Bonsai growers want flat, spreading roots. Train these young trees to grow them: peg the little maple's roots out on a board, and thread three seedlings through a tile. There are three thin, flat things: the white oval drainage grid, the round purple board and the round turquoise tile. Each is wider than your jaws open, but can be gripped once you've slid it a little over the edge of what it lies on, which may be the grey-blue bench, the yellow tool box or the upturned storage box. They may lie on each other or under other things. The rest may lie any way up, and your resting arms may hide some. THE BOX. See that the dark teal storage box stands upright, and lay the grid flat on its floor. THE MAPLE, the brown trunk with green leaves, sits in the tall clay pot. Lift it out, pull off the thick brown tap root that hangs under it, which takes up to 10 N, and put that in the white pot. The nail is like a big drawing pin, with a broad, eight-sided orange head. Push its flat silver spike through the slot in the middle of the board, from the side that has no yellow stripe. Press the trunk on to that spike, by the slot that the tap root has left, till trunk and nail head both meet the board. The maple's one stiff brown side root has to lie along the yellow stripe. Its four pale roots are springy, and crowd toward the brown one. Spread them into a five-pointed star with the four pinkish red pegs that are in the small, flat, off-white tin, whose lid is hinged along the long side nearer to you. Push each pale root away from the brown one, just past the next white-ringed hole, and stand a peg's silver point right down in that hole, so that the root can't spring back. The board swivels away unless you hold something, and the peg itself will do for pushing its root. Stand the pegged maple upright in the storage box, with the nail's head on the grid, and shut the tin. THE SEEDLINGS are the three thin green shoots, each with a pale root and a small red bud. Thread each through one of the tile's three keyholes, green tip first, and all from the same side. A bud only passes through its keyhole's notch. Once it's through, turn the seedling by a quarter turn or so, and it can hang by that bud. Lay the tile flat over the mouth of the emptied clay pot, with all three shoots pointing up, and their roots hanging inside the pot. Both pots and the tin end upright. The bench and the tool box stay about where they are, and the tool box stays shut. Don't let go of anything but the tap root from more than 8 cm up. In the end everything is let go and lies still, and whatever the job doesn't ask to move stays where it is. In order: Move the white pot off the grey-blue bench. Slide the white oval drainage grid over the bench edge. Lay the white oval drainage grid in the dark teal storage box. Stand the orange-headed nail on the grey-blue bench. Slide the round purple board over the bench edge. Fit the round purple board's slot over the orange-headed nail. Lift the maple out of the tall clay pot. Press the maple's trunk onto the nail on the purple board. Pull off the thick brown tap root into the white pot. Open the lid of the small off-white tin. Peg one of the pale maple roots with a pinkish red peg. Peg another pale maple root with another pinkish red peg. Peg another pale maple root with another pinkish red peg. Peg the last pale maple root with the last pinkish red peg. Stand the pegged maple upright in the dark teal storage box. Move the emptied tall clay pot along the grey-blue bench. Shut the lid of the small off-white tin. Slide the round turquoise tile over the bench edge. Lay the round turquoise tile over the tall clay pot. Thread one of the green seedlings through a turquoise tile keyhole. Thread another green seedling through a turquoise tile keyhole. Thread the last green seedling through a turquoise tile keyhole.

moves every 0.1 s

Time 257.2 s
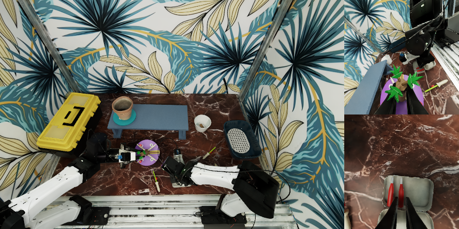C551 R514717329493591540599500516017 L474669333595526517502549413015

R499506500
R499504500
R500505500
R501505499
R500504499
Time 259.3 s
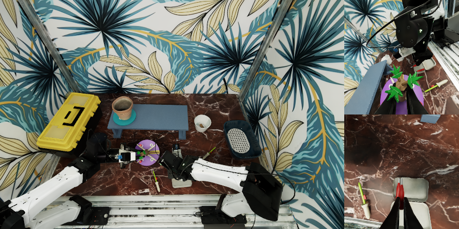C551 R510705330492592539599503513009 L474669333595526517502549413015

R498472494488504503492
R496468495486505504492
R492463496483507506492
R489462495480508507492
R488464492476509507492
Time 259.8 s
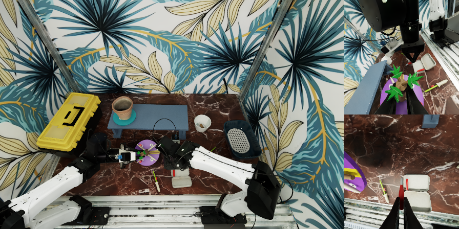C551 R505691331487595527599513504009 L474669333595526517502549413015

R488465490473509507492
R488468488471510508492
R487470487471510508492
R487473485470510509492
R485475485470510509492
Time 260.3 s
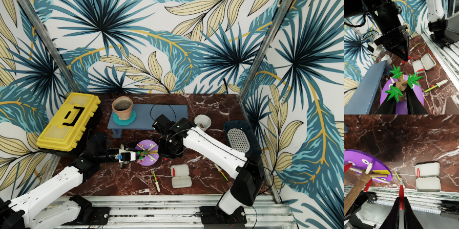C551 R497678333477597502596523486009 L474669333595526517502549413015

R485478486470510510492
R483480487471511510492
R482483487471511511492
R481485488471511511492
R480489489471511512492
